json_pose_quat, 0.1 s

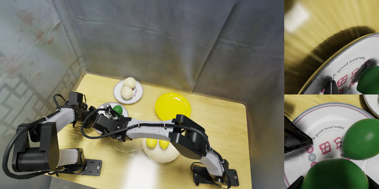R 206 186 51, 55 30 -78, 46 -89 -2, 76. L 238 261 19, 32 -42 -85, 61 -59 53, 0. Camera -129 24 855, 54 2 -84, 6 -100 1
{"right": {"position": [0.206, 0.186, 0.051], "rotation": [0.089, -0.917, -0.222, -0.320], "gripper": 0.076}, "left": {"position": [0.238, 0.261, 0.019], "rotation": [0.267, 0.890, 0.363, 0.069], "gripper": 0.000}}

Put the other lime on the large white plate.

{"right": {"position": [0.215, 0.182, 0.028], "rotation": [0.065, -0.918, -0.217, -0.327], "gripper": 0.069}, "left": {"position": [0.229, 0.261, 0.011], "rotation": [0.254, 0.892, 0.369, 0.053]}}
